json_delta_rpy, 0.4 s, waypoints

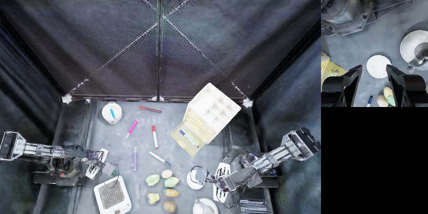R -82 -284 193, 11 -10 -99, -95 26 -13, 41. L -7 284 26, -11 -23 -97, 91 -41 0, 11. Camera -171 4 1134, 44 -2 -90, 2 -100 3

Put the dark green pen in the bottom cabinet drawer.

{"right": {"position": {"x": 0.0, "y": 0.0, "z": -0.2}, "rotation": {"roll": 0.0, "pitch": 0.0, "yaw": -0.1}, "grip": 0.68}, "left": {"position": {"x": 24.5, "y": -52.1, "z": 63.8}, "rotation": {"roll": -8.4, "pitch": -16.7, "yaw": -14.2}, "grip": 0.00}}
